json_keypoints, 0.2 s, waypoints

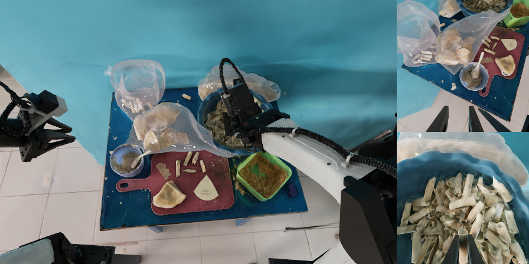R 409 -121 107, 62 -3 -79, 14 -98 15, 11. L 260 296 237, 37 -59 -72, -85 -53 0, 24. Camera 29 -20 735, 46 3 -89, 6 -100 0
{"right": {"points": [334.7, -117.0, 201.0, 406.7, -106.1, 104.5, 410.9, -136.1, 109.0]}, "left": {"points": [215.8, 366.8, 322.9, 241.7, 284.1, 237.0, 278.7, 307.3, 237.0]}}

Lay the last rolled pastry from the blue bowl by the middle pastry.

{"right": {"points": [323.9, -115.9, 221.0, 396.0, -106.7, 124.4, 399.8, -134.8, 128.9]}, "left": {"points": [215.7, 366.8, 322.9, 241.3, 284.0, 237.0, 278.6, 307.3, 236.9]}}
